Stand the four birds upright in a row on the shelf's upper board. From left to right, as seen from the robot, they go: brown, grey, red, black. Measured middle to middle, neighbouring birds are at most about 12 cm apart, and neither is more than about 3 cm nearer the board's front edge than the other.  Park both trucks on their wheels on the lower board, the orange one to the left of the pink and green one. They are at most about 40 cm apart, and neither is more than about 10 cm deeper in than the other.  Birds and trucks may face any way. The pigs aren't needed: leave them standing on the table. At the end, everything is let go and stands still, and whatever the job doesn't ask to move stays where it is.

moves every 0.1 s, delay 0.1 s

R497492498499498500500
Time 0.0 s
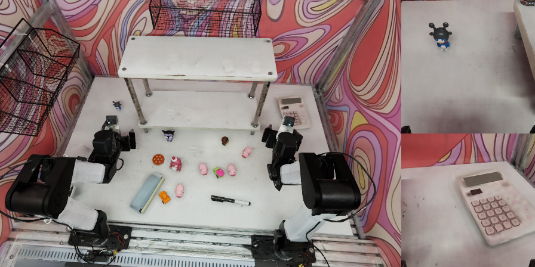C557 R582691379528527592596496472086 L426698378488542590599507510086

R494484496499496501500
R481474487498488501500
R470467480498480501500
R451477467495470501500
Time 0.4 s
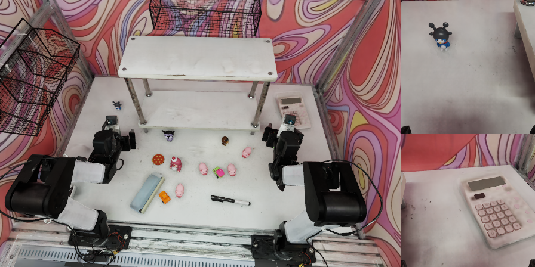C557 R579683377521526594598497479086 L426698378488542590599507510086

R436493457490462500500
R421510454486457498494
R413518455485455497494
R409520459486455497500
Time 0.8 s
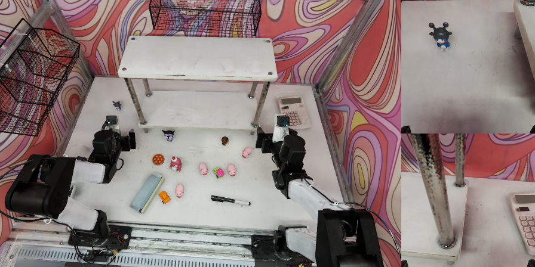C557 R559675366485528595599497517081 L426698378488542590599507510086

R410520460488456496500
R410516463491456496500
R410508468495457496500
R411509472497457496500
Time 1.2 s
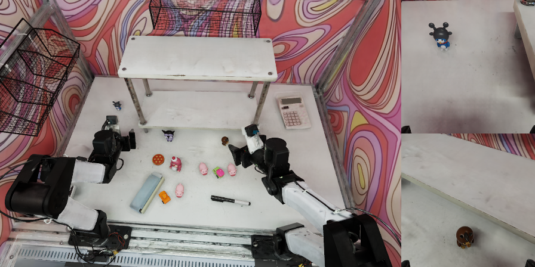C557 R532682355446540574581498559081 L426698378488542590599507510086

R412512473499457496500
R417519473499459496500
R420523474500460497500
R432519480501467498500
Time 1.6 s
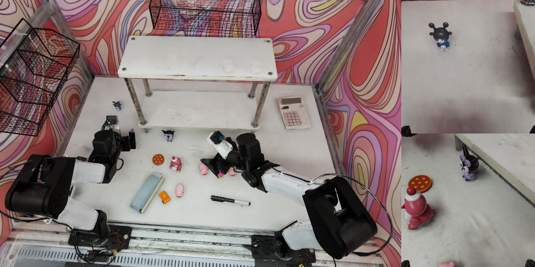C557 R506691348423548542548500588081 L426698378488542590599507510086

R444514487502473499500
R466503493503483501500
R481496497503490502500
R492495497502495502500
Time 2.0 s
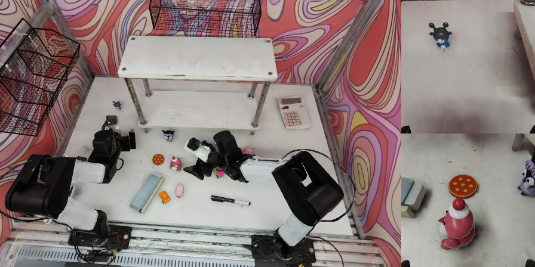C557 R494696346417550526530500596081 L426698378488542590599507510086

R494495499501497502500
R495495499501497502500
R495495499501497502500
R495496500
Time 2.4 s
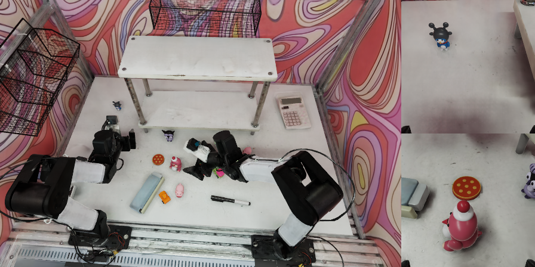C557 R493695346416549525528500596081 L426698378488542590599507510086

R496497501
R498499500
hold
hold
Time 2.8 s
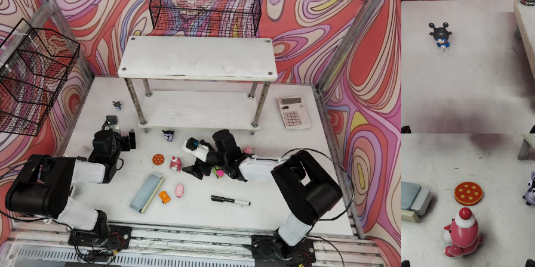C557 R492694346415548524526499596081 L426698378488542590599507510086

hold
R495499503502501503500
R490497505504501507500
R485502506504502508500
R482508505502502509500
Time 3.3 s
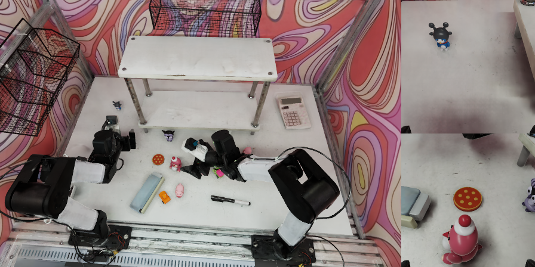C557 R489694348413543525526496597081 L426698378488542590599507510086

R480517504500502506500
R478523505499503503500
R481519506499503501500
R484511509500504501500
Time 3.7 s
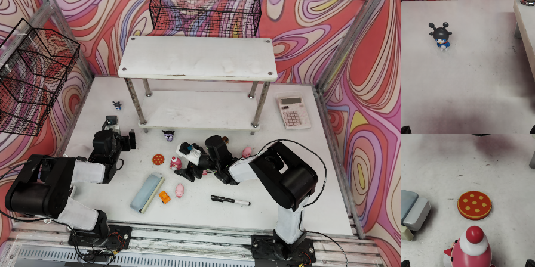C557 R482703347412542522524499597081 L426698378488542590599507510086

R492501509500504502500
R497499508500504501500
R500500506499504501478
R501501505499503500478
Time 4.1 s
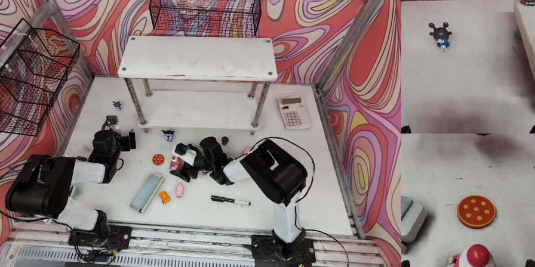C557 R480703348411540523524498597070 L426698378488542590599507510086

R501502505499503500469
R501502504499503499479
R501502504499503499460
R501501503499502500460
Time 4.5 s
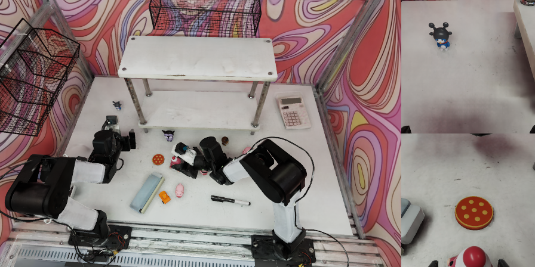C557 R480704349412540524526498597030 L426698378488542590599507510086

R501501501499501499470
R501500500499501499470
R502490500499501499470
R503480499
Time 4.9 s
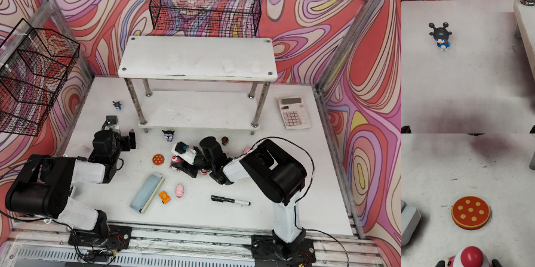C557 R480704349412540525527499596030 L426698378488542590599507510086

R504468500500502499490
R505457502
R503462504502502502490
R502474503
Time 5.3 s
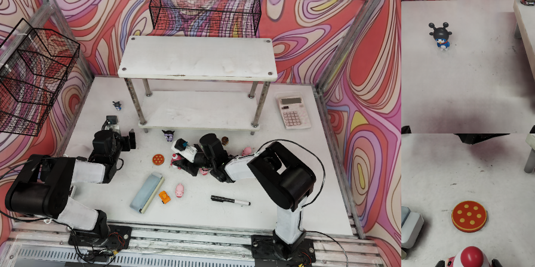C557 R480695350413541527528498596030 L426698378488542590599507510086

R502490499
R503495498
R502493498
R502492499
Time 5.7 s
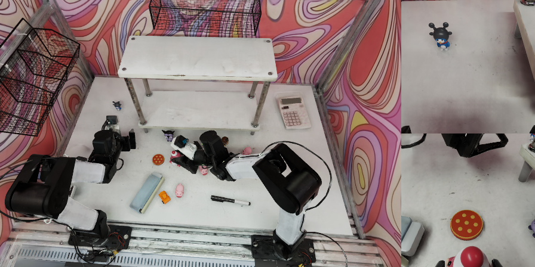C557 R481695350413541527529499596030 L426698378488542590599507510086

R501491499
R501491499
R501494500
R501498499
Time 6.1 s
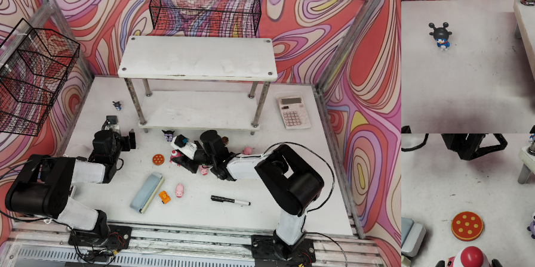C557 R481692349413540527529498596030 L426698378488542590599507510086

hold
R501502499
R501502499
R501502499
R501502499
R501502499
R501502499
R501502499
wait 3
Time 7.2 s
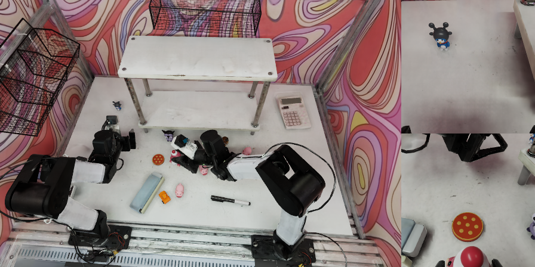C557 R481692349413540527529499596030 L426698378488542590599507510086

hold
R507484502499503498490 L502495498499501499500
R513468503498506497490 L504491496497503499500
R519450507498510497490 L511483493496508498491
R521439513499512497490 L519476492496512497491
R521440517498514497490 L530477490494520497488
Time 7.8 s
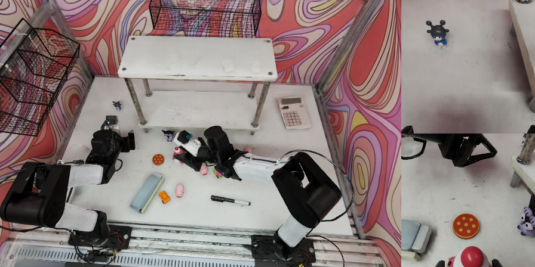C557 R485679349414541532534499594030 L428694375492544589600506506078

R522446518496515495490 L540481487491526498492
R523451517494515494490 L550489482488533499486
R524451518494515494490 L557492477486538500490
R525448519494516494490 L564494473486543501487
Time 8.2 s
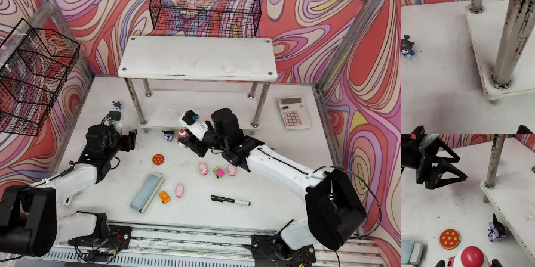C557 R491660354419542542545499589030 L438688371516550585598503480061

R526446520494516495490 L569492469486546502492
R528442520495516495490 L572492467488549504495
R529439521496516496490 L572491465489550505500
R530438524496517496490 L570497464490551507500
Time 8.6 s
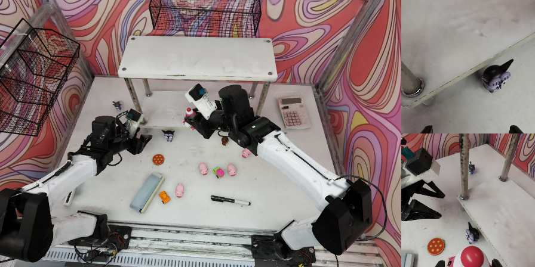C557 R498638360427543552557499582030 L457683364548560564579502438053

R530441528496517497490 L568501463490550509500
R528452537495518497490 L565504463492551510500
R527463544494518496490 L563505463493551510500
R524475551494517497490 L559508463494550511500
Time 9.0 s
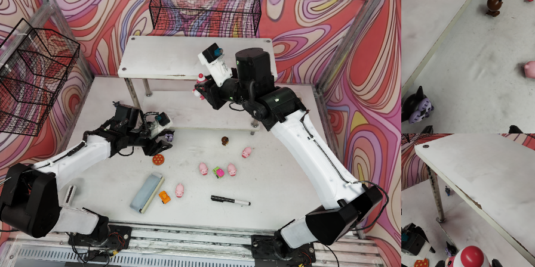C557 R506613370434539564569498572030 L476684356565570530539503408053

R521481555496517498490 L557511463495550511500
R515495554498514499490 L553515463497550511500
R509504553500512500490 L550519464497550511500
R503516542500508500490 L546522465498549511500
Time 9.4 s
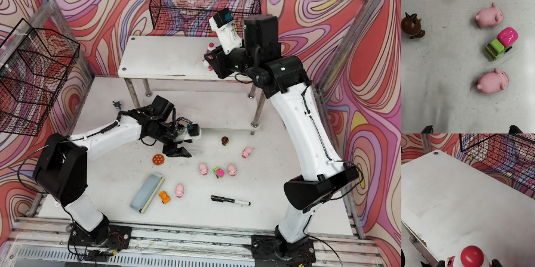C557 R512606386443538573578498562030 L494688351562578497489504401053

R499520533500506500490 L544523467499547511500
R497519521501504501490 L537520473499538508500
R496518516502503501490 L530516480499529506500
R498515512501503500490 L512510486498517505500
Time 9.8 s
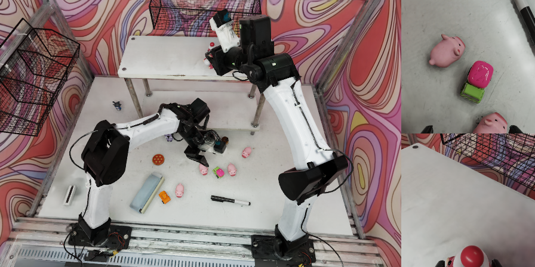C557 R511616393446543573580499560030 L511695346551583475449506414053

R500501507503503501490 L500504490498509504500
R502499504502503500490 L492501492497504504500
R502500503501503500490 L493499493497502503500
R502500503501503500514 L494498494497501503500
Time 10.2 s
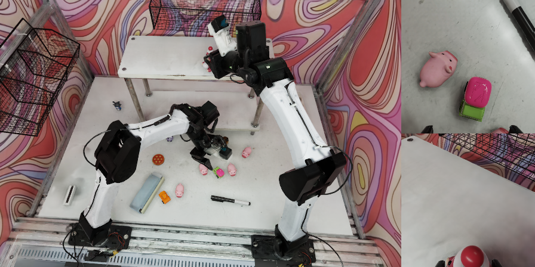C557 R511617394446541573580499560030 L512696345548584473443506418053

R502500502501503500505 L495498494497501503500
R502500502501503500533 L496498495497501502500
R502497502501503500525 L498498497
R502494502502503501515 L499500498
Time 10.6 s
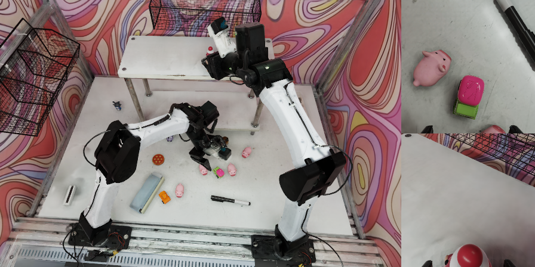C557 R511618394447542573581499559063 L511695344546584471442503419053

R501493501502502501500
R500494501
R500495500 L501502500
R499497499
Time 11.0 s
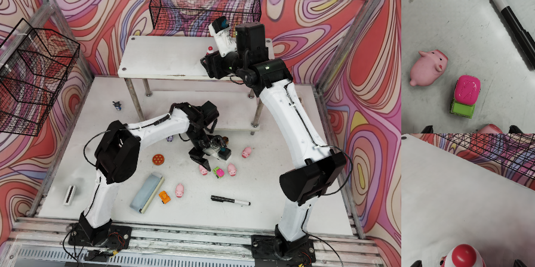C557 R512617395448541575582499557063 L511696344545584470442502419053

R499497499
R499498499
hold
hold
